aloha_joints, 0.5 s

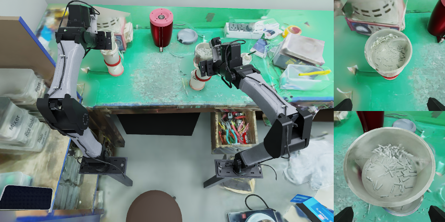R joints 19 86 73 -24 1 0, 423 -161 234, 75 26 -62, 33 -95 0, 92. L joints 2 98 108 -54 1 0, 464 327 307, 70 3 -71, 3 -100 -1, 92. Camera -166 27 892, 46 0 -89, 2 -100 1
[0.035, 1.713, 1.881, -0.945, 0.009, -0.001, 1.00, 0.334, 1.505, 1.273, -0.420, 0.014, -0.008, 1.00]

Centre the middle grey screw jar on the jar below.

[0.035, 1.714, 1.881, -0.945, 0.009, -0.001, 1.00, 0.336, 1.634, 1.338, -0.285, 0.019, -0.013, 1.00]
